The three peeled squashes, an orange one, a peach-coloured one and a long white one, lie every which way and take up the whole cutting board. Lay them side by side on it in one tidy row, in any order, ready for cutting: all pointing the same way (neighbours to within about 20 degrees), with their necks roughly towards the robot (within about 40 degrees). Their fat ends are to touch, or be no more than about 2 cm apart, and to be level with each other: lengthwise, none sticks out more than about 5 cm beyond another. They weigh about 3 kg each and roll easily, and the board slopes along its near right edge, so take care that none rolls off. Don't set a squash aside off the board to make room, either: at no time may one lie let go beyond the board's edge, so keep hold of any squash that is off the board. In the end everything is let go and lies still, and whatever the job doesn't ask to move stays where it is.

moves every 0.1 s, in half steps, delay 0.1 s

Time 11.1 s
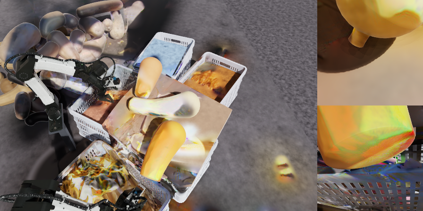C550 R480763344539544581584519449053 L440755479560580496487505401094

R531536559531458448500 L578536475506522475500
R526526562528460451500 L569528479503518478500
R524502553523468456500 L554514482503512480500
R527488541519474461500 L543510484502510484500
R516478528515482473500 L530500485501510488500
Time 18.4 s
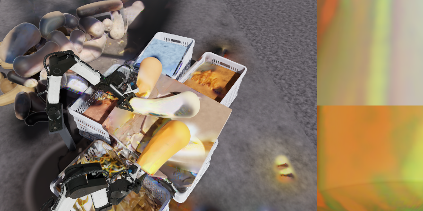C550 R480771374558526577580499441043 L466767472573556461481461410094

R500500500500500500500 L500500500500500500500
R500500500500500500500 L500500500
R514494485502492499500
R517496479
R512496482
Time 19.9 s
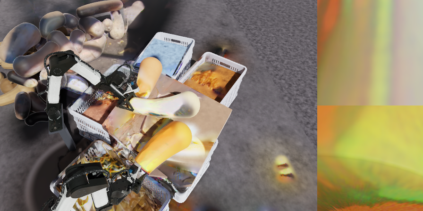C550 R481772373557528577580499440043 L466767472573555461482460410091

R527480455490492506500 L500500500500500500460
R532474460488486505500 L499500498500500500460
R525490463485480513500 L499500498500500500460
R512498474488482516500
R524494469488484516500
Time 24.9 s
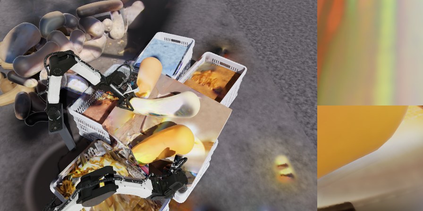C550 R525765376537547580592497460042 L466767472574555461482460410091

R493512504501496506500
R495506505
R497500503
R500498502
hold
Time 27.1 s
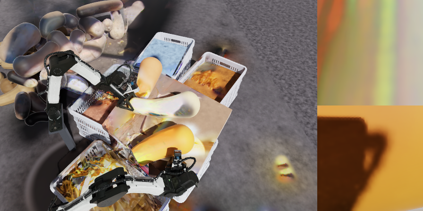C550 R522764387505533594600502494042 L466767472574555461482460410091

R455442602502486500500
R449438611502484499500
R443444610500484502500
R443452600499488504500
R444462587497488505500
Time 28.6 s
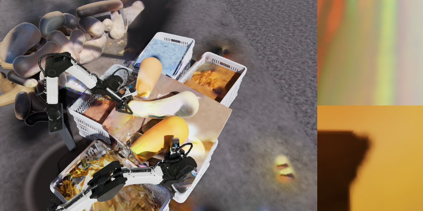C550 R519757399500531595600498500042 L463766464576559472494464407091

L515502522499510496490
R499504498 L519504525499506496490
L519504523501506496490
R498504500 L520504521503506497490
L521502517505504497490
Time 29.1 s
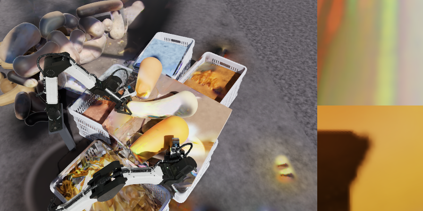C550 R519757399501531595600498500042 L463767465575558468491461408091

L521502517505504497490
L521502517505504497490
L521502517505504497490
L519502515507502496490
L520502511508502494490
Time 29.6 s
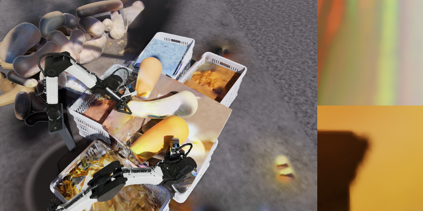C550 R519757399501530595600498500042 L463767466574558466490459409091

L519502509510500494490
L520502509510500494490
L519502509510500494490
L520502509510500494490
L519498507510498494490
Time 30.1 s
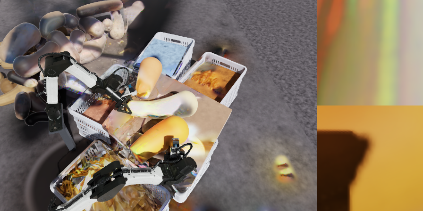C550 R519757399501530595600498500042 L463767466573558465490459409091

L518494504509496496490
L516488502509494498490
L515480497508492500490
L515472497507488504490
L514464493509484506490
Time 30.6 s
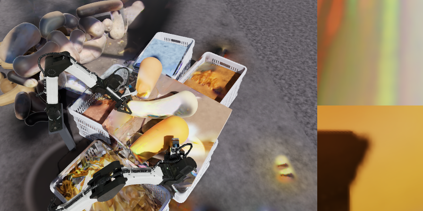C550 R519757399501530595600498500042 L463767466572560465490459409091

L510460486507480506490
L507456481505476503490
L504458476502474500490
L499458471500474498490
L495460470497472493490
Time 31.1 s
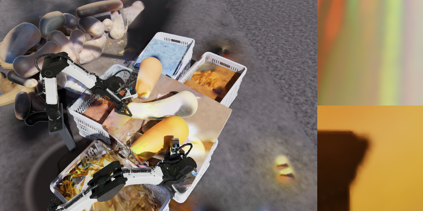C550 R519757399501530595600498500042 L463766462570566473498464407091

L489460469497472493490
L485460470494472490490
L479462468494472492490
L473462467492472492490
L471462464491474494490
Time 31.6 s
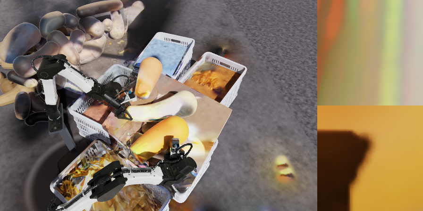C550 R519757399500530595600498500042 L462766455572567482507468406091

L470462462489474493490
L470462462489474493490
L469464460489474493490
L467464457488476491490
L467464457488476491490
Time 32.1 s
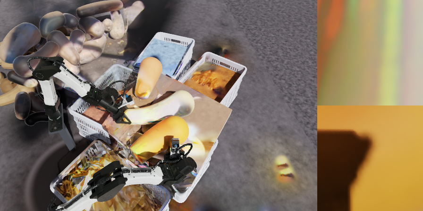C550 R519757399500531595600498500042 L460766449574567490515469406091

L465464457488478491490
L463464456488478491490
L461462456488480491490
L459462455488480491490
L457464455486482490490
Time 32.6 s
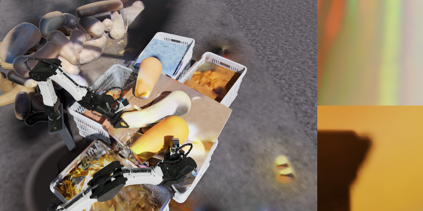C550 R519757399500531595600498500042 L457766444574567496522470407091

L500500500500500500490
L500500500
L509498514
L508498508
L508498508
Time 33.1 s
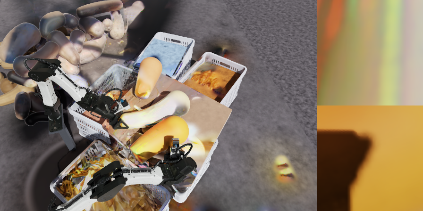C550 R519757399500531595600498500042 L456766443574567497523470407091

L509498506
L509496506
L509496506
L509488506502500500490
L511478507499500504490
L509468504499498506490
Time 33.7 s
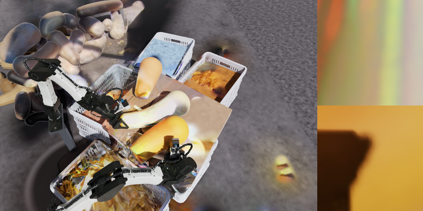C550 R519757399500531595600498500042 L456766443572569496523470407091

L508458502496496507490
L503450495497492505490
L497442487493486504490
L487440476492484500490
L476440470492480500490
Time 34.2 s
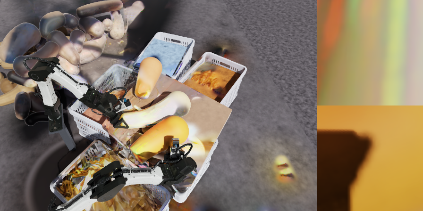C550 R519757399500531595600498500042 L456765443565576496525474407091

L468444463492478498490
L460444460494478499490
L454448458494480499490
L451448457495482497490
L446450458497484497490
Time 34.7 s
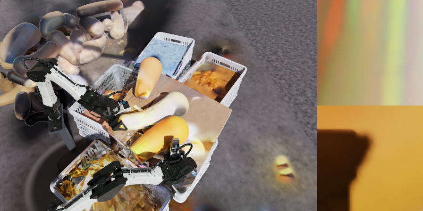C550 R519757399501531595600498500042 L453764438563577503530479407091

L444450458497486497490
L442452459499488498490
L441454461500490498490
L439458461502490499490
L437458462504494499490
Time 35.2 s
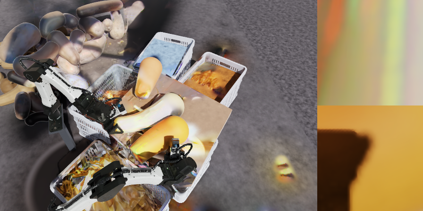C550 R519757399501531595600498500042 L448762433562578509534483408091

L437466464507496497490
L434474466510500494490
L438486469511502490490
L439494471511504490490
L448492475507502489490
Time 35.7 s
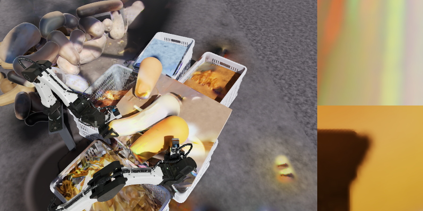C550 R519757399501531595600498500042 L442764429562577516534492406091

L456490477503502488490
L462490479501502488490
L464494479501504488490
L462496479502504490490
L466500480502504492490
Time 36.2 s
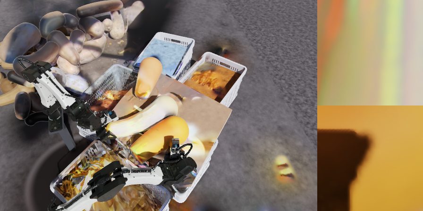C550 R519757398501531595600498500042 L440765428566573518534493406091

L471504483501506494490
L473506483501506494490
L473506483501506496490
L473506483
L473506483
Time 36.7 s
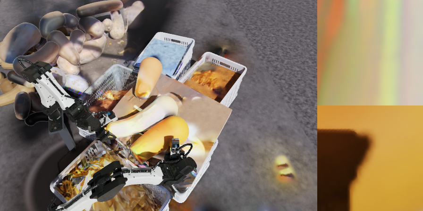C550 R519757398501531595600498500042 L440765428568571519533493406091

L473506483
L473506483
L473506483
L473506483
L473506483499504504490
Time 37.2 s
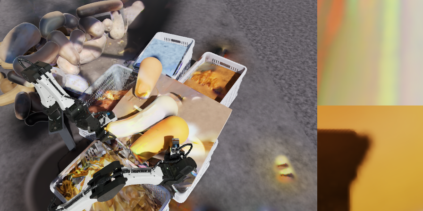C550 R519757398501531595600498500042 L440765428569570520533493406091

L473506485497504503490
L473506485497504503490
L473506483497506503490
L473506483499506504490
L473506483499506504490
L477498492500504502514
L483488502500502498500
L464478497
L449468498
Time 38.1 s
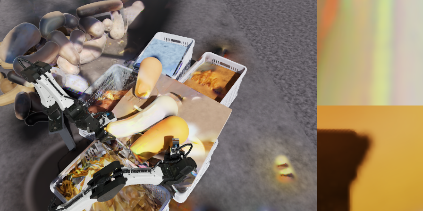C550 R519757398501531595600498500042 L439765427570569518531494405093

L441452505497492497500
L441442515495484497500
L453436542493470494500
L465434568493460494500
L489436588492450490500
